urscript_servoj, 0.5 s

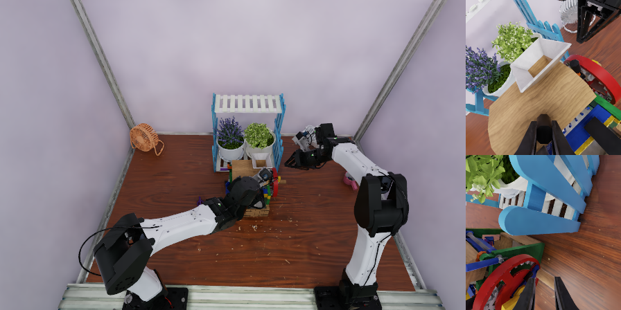R joints 4 114 92 -45 -38 3, 450 -169 130, 26 63 -74, 25 -78 -58, 21. L joints -52 89 57 3 -30 16, 335 -4 191, 84 -31 -44, -51 -72 -48, 16. Camera -115 58 882, 64 0 -77, 0 -100 0
servoj([0.0635, 1.9980, 1.6103, -0.7908, -0.6563, 0.0443]) # right
rq_move(197) # right
servoj([-0.9151, 1.5575, 0.9915, 0.0520, -0.5163, 0.2862]) # left
rq_move(212) # left

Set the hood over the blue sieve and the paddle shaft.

rq_move(198) # right
servoj([-0.9415, 1.5690, 0.9065, 0.2140, -0.5744, 0.3297]) # left
rq_move(255) # left
